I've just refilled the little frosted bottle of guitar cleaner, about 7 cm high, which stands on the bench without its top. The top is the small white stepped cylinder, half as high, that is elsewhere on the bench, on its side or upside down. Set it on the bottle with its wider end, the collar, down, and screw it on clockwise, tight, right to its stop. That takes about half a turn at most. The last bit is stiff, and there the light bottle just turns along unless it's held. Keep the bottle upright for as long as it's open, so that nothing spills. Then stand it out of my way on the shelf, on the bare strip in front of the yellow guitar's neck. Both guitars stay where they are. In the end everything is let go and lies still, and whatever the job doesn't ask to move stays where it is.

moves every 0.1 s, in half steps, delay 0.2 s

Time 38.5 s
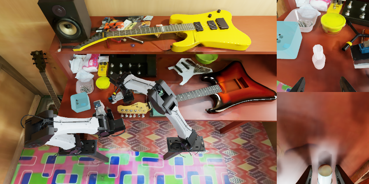C563 R480734360502600502466499594037 L443713335473550582595498532056

L492502497
R496498503 L494504499
L496504499
hold
hold
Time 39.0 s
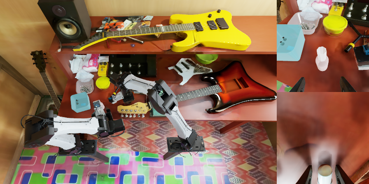C563 R480734360502600502466499594037 L441713335471548583595501533056

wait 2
R496498501502500502495 L498508514
R498498500500500502495 L492518529
R500498498500500500494 L490522540
R504498497500500498494 L496522545
R505498495500500498494 L511512533501504496500
